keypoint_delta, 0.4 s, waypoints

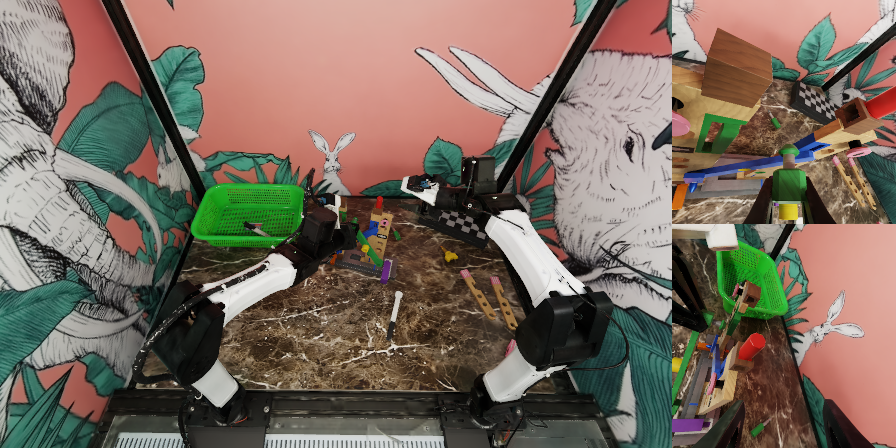R 187 550 558, -74 42 52, 26 -54 80, 56. L 52 640 520, 56 41 72, 78 -55 -30, 20. Camera 879, 1 77 64, 100 -1 0

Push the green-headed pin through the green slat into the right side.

R500501501499503496501499503 L500511514479505515511486500
